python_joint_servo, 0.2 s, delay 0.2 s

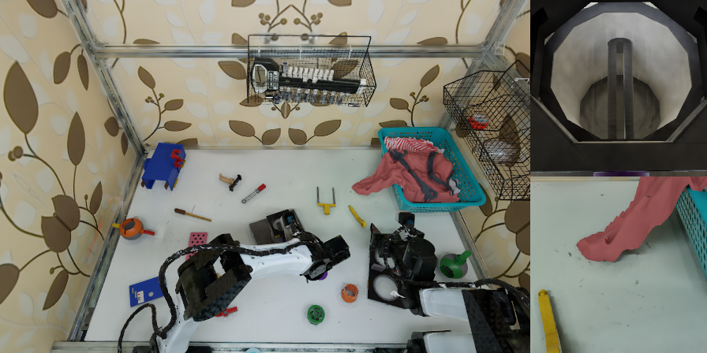R joints 4 77 8 52 4 1, 337 -296 92, 95 0 -30, -1 -100 -1, 94. L joints -62 118 83 -49 -44 -81, 294 1 66, 67 25 -70, 35 -94 0, 9. Camera -120 54 893, 63 2 -78, 1 -100 -2
right.servo_j([0.063, 1.348, 0.138, 0.913, 0.066, 0.013])
right.gripper.move(0.094)
left.servo_j([-1.090, 2.068, 1.444, -0.854, -0.776, -1.421])
left.gripper.move(0.009)

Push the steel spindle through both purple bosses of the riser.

left.servo_j([-1.089, 2.065, 1.441, -0.850, -0.774, -1.419])
left.gripper.move(0.022)
